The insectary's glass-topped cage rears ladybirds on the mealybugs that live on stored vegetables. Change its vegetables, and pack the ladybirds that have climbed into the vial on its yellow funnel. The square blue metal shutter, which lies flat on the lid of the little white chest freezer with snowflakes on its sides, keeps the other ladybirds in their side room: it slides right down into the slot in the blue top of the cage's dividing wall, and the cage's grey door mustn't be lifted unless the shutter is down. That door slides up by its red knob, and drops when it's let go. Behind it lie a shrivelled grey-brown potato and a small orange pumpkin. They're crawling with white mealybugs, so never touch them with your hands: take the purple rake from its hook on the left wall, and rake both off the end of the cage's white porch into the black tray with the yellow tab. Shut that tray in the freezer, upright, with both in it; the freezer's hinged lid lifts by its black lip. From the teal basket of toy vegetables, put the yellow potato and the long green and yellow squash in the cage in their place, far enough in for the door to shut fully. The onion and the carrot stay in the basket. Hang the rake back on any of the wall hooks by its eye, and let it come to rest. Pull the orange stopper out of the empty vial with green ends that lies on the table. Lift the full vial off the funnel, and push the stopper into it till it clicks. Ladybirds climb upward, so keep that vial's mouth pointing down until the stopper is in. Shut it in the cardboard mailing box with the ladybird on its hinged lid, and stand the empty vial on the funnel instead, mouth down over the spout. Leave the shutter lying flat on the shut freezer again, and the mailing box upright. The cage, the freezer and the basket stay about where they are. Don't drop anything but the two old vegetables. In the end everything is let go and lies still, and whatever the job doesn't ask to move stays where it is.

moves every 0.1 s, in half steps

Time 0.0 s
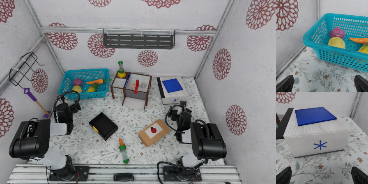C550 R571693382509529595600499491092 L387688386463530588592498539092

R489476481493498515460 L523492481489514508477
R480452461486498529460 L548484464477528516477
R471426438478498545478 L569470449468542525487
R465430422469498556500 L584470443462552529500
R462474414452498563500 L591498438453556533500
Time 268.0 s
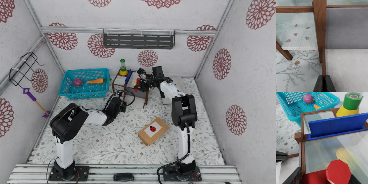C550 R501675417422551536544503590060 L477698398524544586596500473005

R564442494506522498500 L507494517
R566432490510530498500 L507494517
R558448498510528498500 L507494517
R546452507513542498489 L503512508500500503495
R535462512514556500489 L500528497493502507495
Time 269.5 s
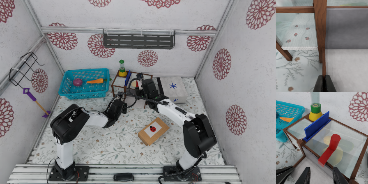C550 R503663398466546582592496540034 L478698396520543588597500477005

R560456509529588514500 L486524473491492509495
R560456509528582512500 L489510481496492505495
R561458511526576513500 L491502487500492503495
R560462509525574512500 L491496491501492502495
R555464505525572512500 L494490495502492499495
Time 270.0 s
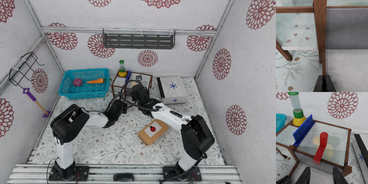C550 R504661395492540591599496511034 L478698395520543588597500477005

R551468506523564508500 L493486497503490498495
R547472508521560509500 L495486496503490498495
R547474508520556508500 L495486496503492498495
R544476510519546506500 L492492496503492500495
R538480512516536506500 L490498493501494502495
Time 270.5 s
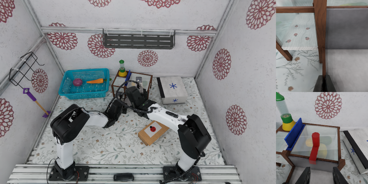C550 R506660393508537593600497493034 L478698395520543588597500477005

R536482516515530504500 L489502491500494503495
R533482516515528504500 L489502491500494503495
R532480517515526504500 L489500491500494503495
R532480517515526504500 L490502493500494503495
R532480517515526504500 L490500493500494503495
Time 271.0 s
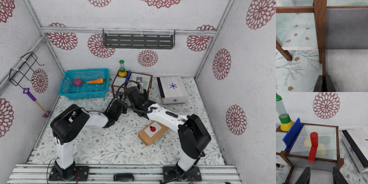C550 R506660393509537592600498492034 L478698395520543588597500477005

R532480517515526504500 L490500493500494503495
R532480517515524504500 L489502491500494503495
R532480517514524502500 L490500493500494503495
R530480518516524501500 L490500493500494503495
R530480518516524501500 L490500493500494503495
R530478518517524503500 L490500493500494503495
R530478518517524503500 L490500493500494503495
R530478518516524501500 L490500493500494503495
R530478518516524501500 L490500493500494503495
R530478518516524501500 L486516480495494506495
R530478518517524503500 L482532471488494511495
R530478518517524503500 L481536467488496514495
R529478516515524504500 L480540461486496515495
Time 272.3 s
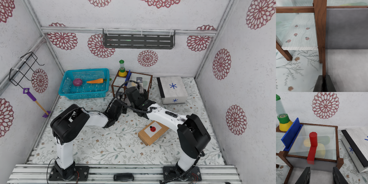C550 R506661393510537592600497490034 L478698395520543588597500477005

R528476515515522504500 L478538459488496514495
R528476515515522504500 L478538455488496514495
R528478515514522502500 L480538458488494514495
R528478515514522502500 L481538462488494514495
R528478515514522502500 L484520477491494509495
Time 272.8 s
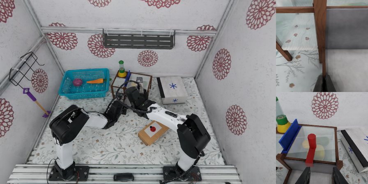C550 R507661393511536593599497490034 L478698394520543588597500478005

R526478513514520502500 L488502489498492504495
R526476513515520504500 L492496499500492503495
R525478514515520504500 L494492509501492502495
R525478514515520504500 L494492509501492502531
R526478513514520502500 L494492509501492502531
R526478513512520504500 L497492507502494499523
R526478513512520504500 L502490506
R526478513514520502500 L503490505
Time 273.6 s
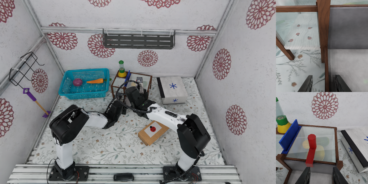C550 R507660393511536593599498490034 L477698394518543588598501480035

R526478513514520502500 L505490504
R526480513514520502500 L498484477500498500500
R526478513514520502500 L492476447497498502500
R526478513514520502500 L489478449
R526478513514520502500 L477474443
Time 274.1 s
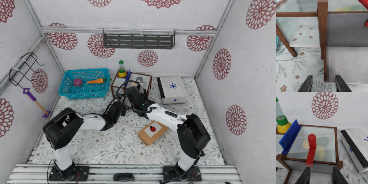C550 R507660393511536593599498490034 L476693389518543588598501480035

R526478513514520502500 L459478446
R526480513514520502500 L456490448493496505500
R524480513512518504500 L440490464495496503534
R519482509510516503500 L427496480495496503534
R517484507508514501500 L410508480492498506519
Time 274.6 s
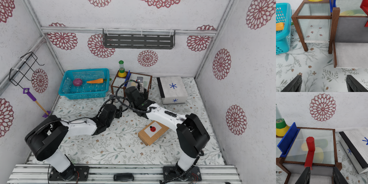C550 R507659394513534593599499486034 L466688381516544589598500482068

R516486506508512501500 L428510488492500506500
R501492509507514500500 L436506486493504505500
R485496513507514500500 L438506482495506503500
R471498518509516499500 L422508479493506505500
R480500509507514500500 L440506484495506503500
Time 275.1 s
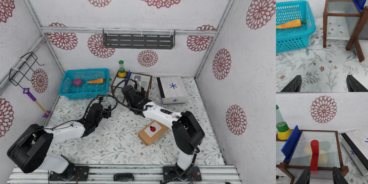C550 R503659397515532594599500484034 L449686380512545589599500487069

R470502509506514498500 L445504485495508503500
R463502514508514497500 L443508482495508503500
R445504519508514497500 L425510480495506503500
R463508509505512497500 L447508484495508503500
R464510511504514495500 L452506485497510502500
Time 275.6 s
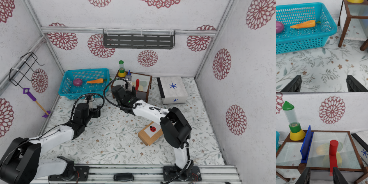C550 R491661400515530594599501484034 L434683378510544589599500489069

R460506513507516495500 L450506484497512502500
R459504514507514495500 L450508484497510502500
R463514514505512494500 L454504486500508503500
R476518515504512492500 L471506486500512503500
R481512518505514494500 L474510487500512503500
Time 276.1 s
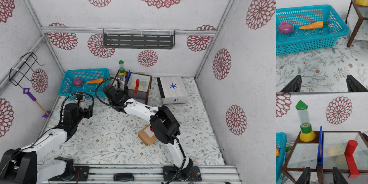C550 R479663404516527595598502483034 L422681377509543590599500490069

R495514518504512495500 L479510491498510501500
R507514517504512495500 L493508493498510501500
R516514516502510496500 L498510494498510501500
R517510517502510496500 L500508493498510501500
R517506517503510498500 L499508496500508500500
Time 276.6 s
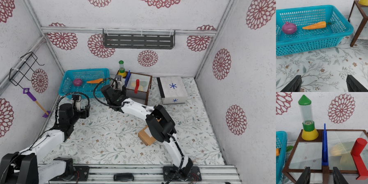C550 R477666406517528595598501482034 L418681376510543590599500489069

R518504519503510498500 L504510495498508501500
R521508522503508498500 L507512495498508501500
R522510524503508498500 L507512495498506501500
R519508521503508498500 L505510497
R515508514503506498500 L505512497
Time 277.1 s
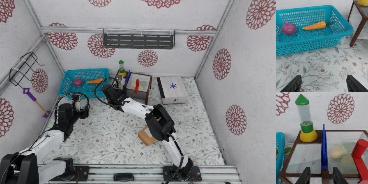C550 R478667408518527595598501481034 L418680376511543590599500488069

R512506511502506496500 L505512497
R513502508503506498500 L505510497
R513504508502506496500 L505512497
R513504508502506496500 L505512497
R515504507502506496500 L505510497
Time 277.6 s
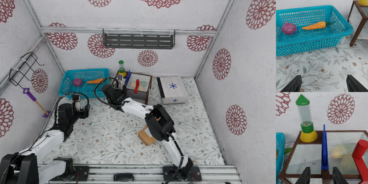C550 R478667409518527595598501481034 L418680376511543590599500488069

R515506507500506497500 L505510497
R515506507500506497500 L505510497
R515506507500506497500 L505512497
R515506507500506497500 L505510497
R515506507500506497500 L505510497
R515506507500506497500 L503508498
R515506507500506497500 L503508498
R515506507500506497500 L503508498
R515506507500506497500 L503508498
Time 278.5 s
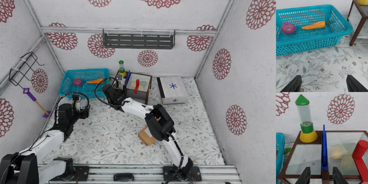C550 R478667409518527595598501481034 L418681376511543589599500487069

R512504506500506497500 L503508498
R508502501 L503506498
R504498499
R504494499
R504492499
R504492499
R506494498
R506494498
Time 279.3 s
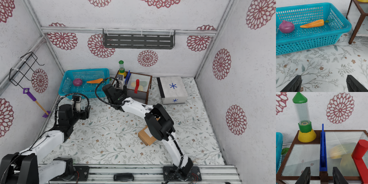C550 R479668410519527594598501480034 L419682375512544589599500486069

R506494498
R506494498
R506494498
R506494498
R503494498
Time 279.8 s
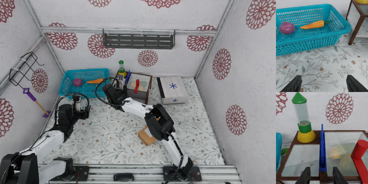C550 R479668410520527594598500479034 L419682375513543589599501486069

R503496498
hold
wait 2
R502504513
R505510528
R509514540
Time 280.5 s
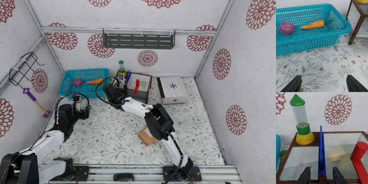C550 R480668412522526594597500477034 L419682375513543589599501486069

R508516543
R501512533
R492506527501492502500
R488502521502492503500
R486502522502492503500
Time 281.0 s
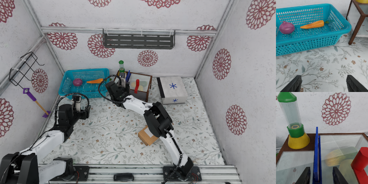C550 R483671417524526594597498475034 L419682375513543589599501486069

R488502521501492504500
R491502521501492504500
R491502521501492504500
R489502520501492504500
R489502515501492504500
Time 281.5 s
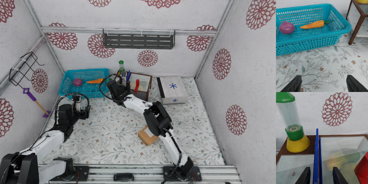C550 R484671420524526594597499475034 L419682375513543589599501486069

R487502509500492503500
R486500508502494503500
R486500508502494503500
R487500506501494504500
R488498504500494503500
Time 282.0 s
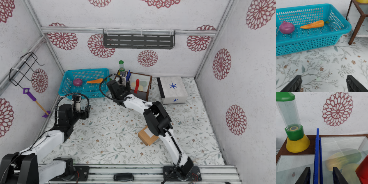C550 R483672421524526594597499476034 L419682375513543589599501486069

R488498504501494504500
R488498504500494503500
R489500505500494503500
R488500504500494503500
R490502502500494503500
R490504502498494501500
R490504502498494501500
R490504502498494501500
R490504502500494503500
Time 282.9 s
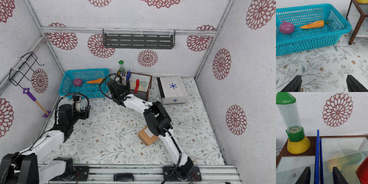C550 R483671421524525594597499476034 L419682375513543589599501486069

R490504502500494503466
R490504502500494503466
R491504504500494503486
R501504502
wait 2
R500476500
R500450497503498500496
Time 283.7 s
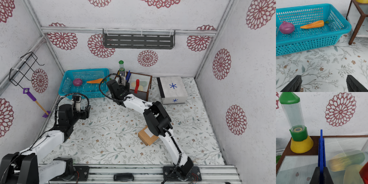C550 R482671421521526594598500478005 L419682375513543589599501486069

R500434497
R500418497505498504496
R501402494507498503496
R501392492508500504496
R502380489511500505496
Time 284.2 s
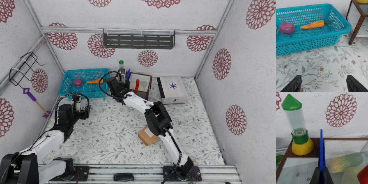C550 R482668422520529594598498479005 L419682375513543589599501486069

R501366484514500502496
R503360483517500503496
R503354480518502505496
R504338475521502502496
R504330470524502503496
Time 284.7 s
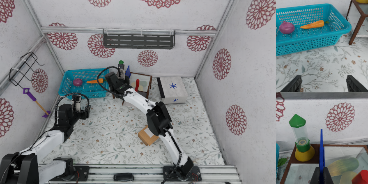C550 R481658422520529594598497480005 L419682375513543589599501486069

R502330462528502505496
R502326454529502506496
R499328432529502506496
R495324410527502503496
R493320380523504505496
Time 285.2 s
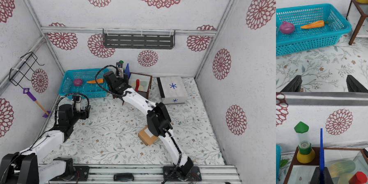C550 R480652419521526594598494480005 L419682375513543589599501486069

R493326355520502511496
R538342370517498532496
R591374414514496551496
R645416466510498566496
R660432497511496578496
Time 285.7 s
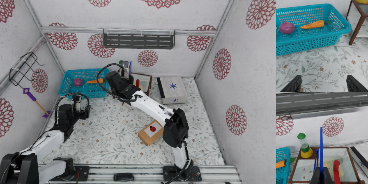C550 R492635401516527595598509481005 L419682375513543589599501486069

R646446499516490584496
R622450492521482588496
R605454489525476590496
R597454492527474591496
R596456494529474590496
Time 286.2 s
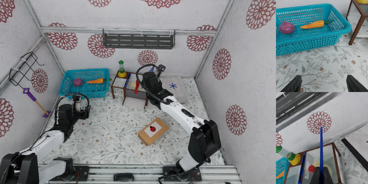C550 R525642401505533594586547479005 L419682375513543589599501486069

R589456494531472586496
R583460493533470582496
R577462492535470581496
R571470494536468575496
R567476494536468572496
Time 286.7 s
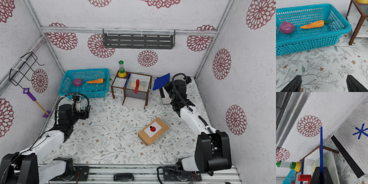C550 R553655401490532594557580479005 L419682375513543589599501486069

R564478494538468568496
R563478495541468564496
R559490497540468560496
R558502496536468555496
R549504493536468548496
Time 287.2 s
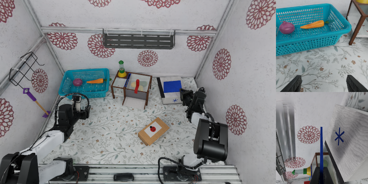C550 R575672401478522595519597482005 L419682375513543589599501486069

R542500490539470541496
R522494489540472528496
R507492490537474518496
R488484489536476506496
R480484489533480499496
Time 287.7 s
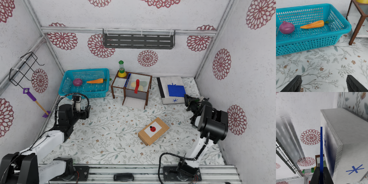C550 R585685401469511595497599488005 L419682375513543589599501486069

R476478490531484493496
R478478489527488490496
R485468493523492491496
R490464497520494493496
R490462497517494493496
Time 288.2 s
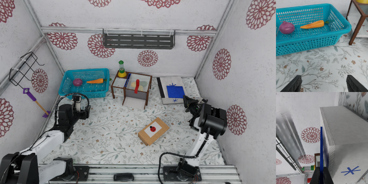C550 R584688401468507594497600492005 L419682375513543589599501486069

R490462497517494493496
R489462495517494493496
R489462495517494493496
R489462495517494493496
R490462497517494493496
R489464495517494493496
R490466497515494494496
R490468497515494494496
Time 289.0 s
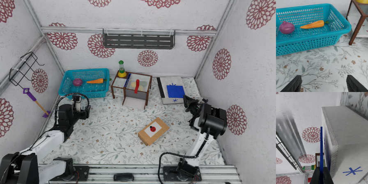C550 R584687401467505594498600493005 L419682375513543589599501486069

R492470496514496495496
R492470496513496494496
R492472496513496494496
R492472496513496494496
R492472496513496494496
R492474496513496494496
R492474496513496494496
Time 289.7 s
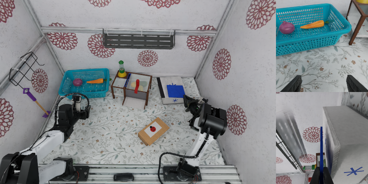C550 R584686401467504594498600495005 L419682375513543589599501486069

R492476496511496495496
R492478496509496496496
R492480496509496496496
R492480496509496496496
R492480496509496496496
R492480496508496497496
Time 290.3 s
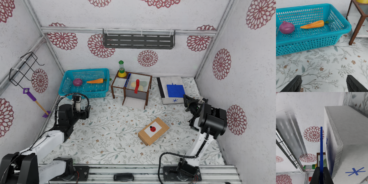C550 R584685401467503594499600496005 L419682375513543589599501486069

R492482496508496497496
R493484497508496497496
R495484496506498498496
R495486496506498498496
R496488498
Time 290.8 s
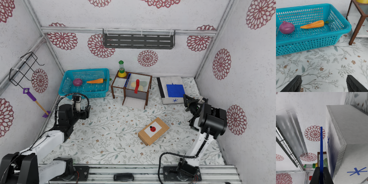C550 R583684401466502594499600497005 L419682375513543589599501486069

R496488498
R496488498
R496490498
R496490498
R496490498
R496490498
R496490498
R496490498
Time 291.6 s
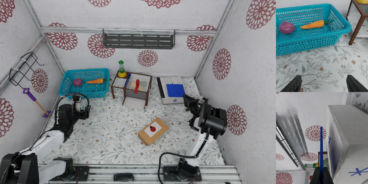C550 R583684401466501594500600499005 L419682375513543589599501486069

R496494498
R498496497
R499496498
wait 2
R499508498
R499518498
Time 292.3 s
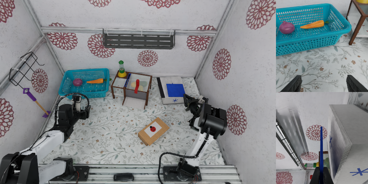C550 R583683401465500594500600500005 L419682375513543589599501486069

R499526498
R499536498
R499536498
R499532498
R499528498
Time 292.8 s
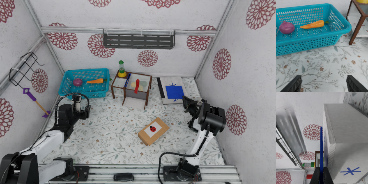C550 R583689401465501594500600499005 L419682375513543589599501486069

R499526498
R499518498502500499522
R500512500502500499522
R500512500497500500516
R500520500494500502500
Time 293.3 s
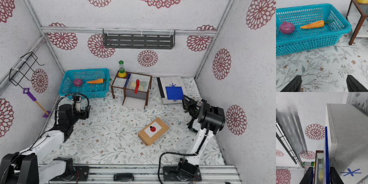C550 R582688401465497593502600504026 L419682375513543589599501486069

R500526500490500502500
R501526502490500502500
R508526480490500502500
R514524461490500502500
R513524464490502502500
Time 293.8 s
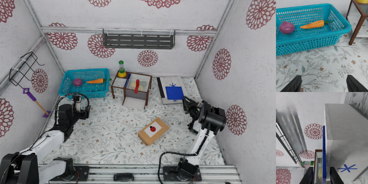C550 R584690398465499594501600502026 L419682375513543589599501486069

R502514464488504501500
R488500469489504498500
R477498475488508496500
R476508487485510496500
R474522498482510498500
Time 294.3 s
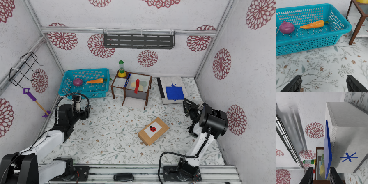C550 R581687393467500594502600501026 L419682375513543589599501486069

R478532501478510501500
R486534500478510501500
R487532499480512499475
R487530499480510499475
R484530499479510498490
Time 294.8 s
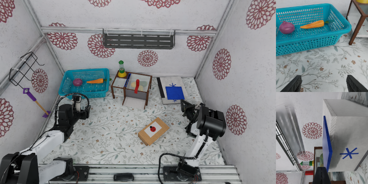C550 R577687393470504595503600497000 L419682375513543589599501486069

R489530498480510499500
R495532496483508500500
R499536496483506500500
R502534496483504500500
R499532496486504500500
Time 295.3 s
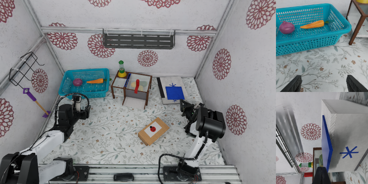C550 R576687393472506596503600494000 L419682375513543589599501486069

R499530496486504500500
R499528496487504499500
R498526497487502499500
R498528497487502499500
R498526497487502499500
R498526497487502499500
R498526497487502499500
R498526497487502499500
R498526497487502499500
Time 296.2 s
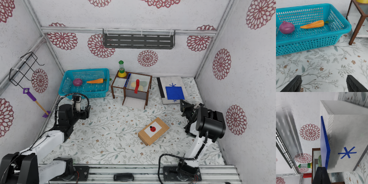C550 R577688393473508596503600493000 L419682375513543589599501486069

R497524495488502501500
R497520495491500501500
R498514497494500502500
R499510498
R499508498
R499508498
R499508498
R499508498
R499508498
R499508498
